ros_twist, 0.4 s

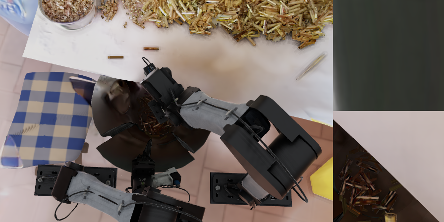R 233 7 -18, 31 20 -93, 57 -82 1, 7. L 71 69 -162, 70 8 -71, -72 3 -70, 56. Camera -1 -9 854, 23 1 -97, 4 -100 0

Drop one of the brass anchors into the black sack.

right_twist: {linear: {x: -0.004, y: 0.000, z: -0.028}, angular: {x: -0.01, y: 0.00, z: 0.13}}
right_gripper: {position: 0.000}
left_twist: {linear: {x: -0.013, y: 0.003, z: 0.000}, angular: {x: 0.00, y: 0.01, z: 0.00}}
left_gripper: {position: 0.018}
